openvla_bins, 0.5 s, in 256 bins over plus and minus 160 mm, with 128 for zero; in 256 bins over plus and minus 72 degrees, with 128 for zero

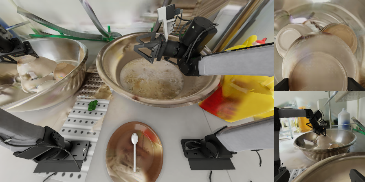R 6 -178 315, -99 -16 -5, 9 -73 68, 91. L -568 -167 434, -28 18 94, 83 -45 33, 87. Camera 462, 1 -60 -80

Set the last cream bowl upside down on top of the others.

128 128 129 127 128 127 255 128 129 128 128 128 128 127
